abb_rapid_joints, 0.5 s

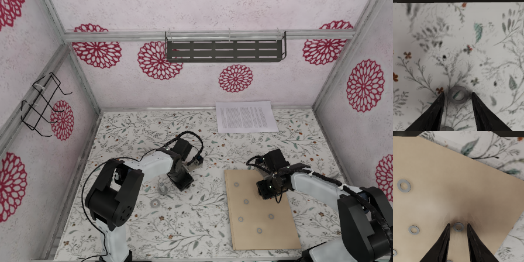R joints 17 87 45 -34 -3 -1, 272 -206 26, 22 12 -97, 34 -94 -4, 30. L joints -28 109 66 -36 6 22, 321 110 14, 14 -19 -97, -78 -62 1, 49. Camera -123 56 882, 64 0 -77, -1 -100 -1
T_ROB_R: MoveAbsJ [17.4,86.9,45.2,-33.7,-3.5,-1.3], vmax, fine, tool0;
T_ROB_R: g_MoveTo 30.3;
T_ROB_L: MoveAbsJ [-28.3,108.5,66.0,-35.6,6.3,22.0], vmax, fine, tool0;
T_ROB_L: g_MoveTo 48.6;

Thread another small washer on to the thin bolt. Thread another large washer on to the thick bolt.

T_ROB_R: MoveAbsJ [17.5,87.1,43.0,-32.6,-3.6,-1.2], vmax, fine, tool0;
T_ROB_R: g_MoveTo 19.6;
T_ROB_L: MoveAbsJ [-28.4,108.3,63.4,-34.1,5.8,21.7], vmax, fine, tool0;
T_ROB_L: g_MoveTo 36.3;
